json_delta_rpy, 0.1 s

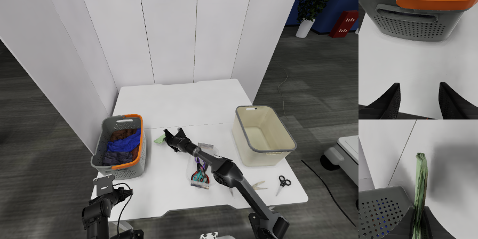R 533 137 90, 62 52 -59, -45 -37 -81, 6. L 172 347 216, 55 11 -83, 18 -98 -1, 41. Camera -94 70 936, 69 -3 -73, -7 -100 -3

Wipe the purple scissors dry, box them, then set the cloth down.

{"right": {"position": {"x": 1.0, "y": 0.8, "z": -3.7}, "grip": 0.00}, "left": {"rotation": {"roll": -0.1, "pitch": 0.0, "yaw": 0.1}, "grip": 0.42}}
